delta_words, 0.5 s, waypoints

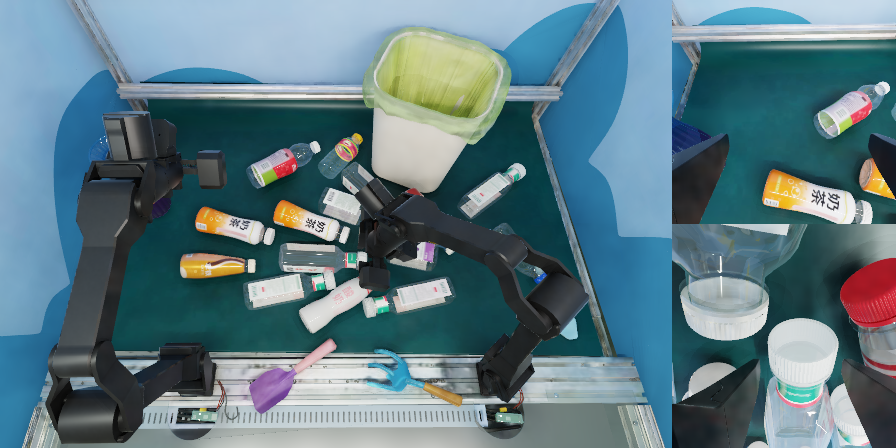R 72 817 336, -34 94 3, -5 1 -100, 51. L -269 582 429, 0 65 76, 100 1 0, 86. Camera 863, 2 89 46, 100 -2 0

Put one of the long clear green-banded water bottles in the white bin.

R down 18 tipaway 0 close 42 L tipaway 0
